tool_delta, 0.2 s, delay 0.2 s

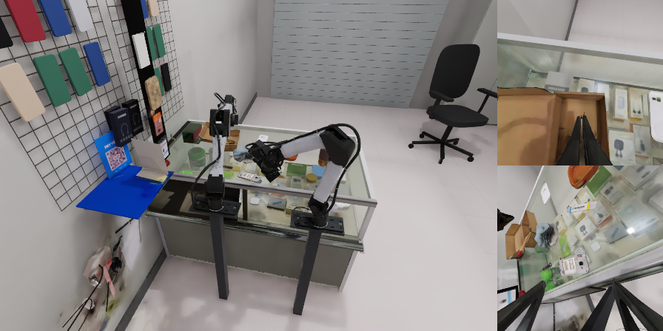R 77 738 1007, -5 72 69, 61 57 -55, 91. L -112 742 1488, 3 76 65, 100 0 -5, 1. Camera 845, 0 58 81, 100 0 0

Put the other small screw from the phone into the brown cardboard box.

R513483489506502506501 L485492522500497501499
